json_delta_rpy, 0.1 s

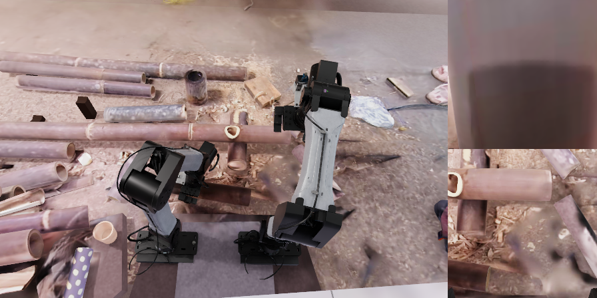R 272 -209 355, 44 0 -90, 0 -100 -1, 95. L 202 111 25, 2 20 -98, 99 -17 -2, 95. Camera -184 -1 938, 53 -1 -85, 2 -100 3

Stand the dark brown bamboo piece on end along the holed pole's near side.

{"left": {"grip": 0.96}}
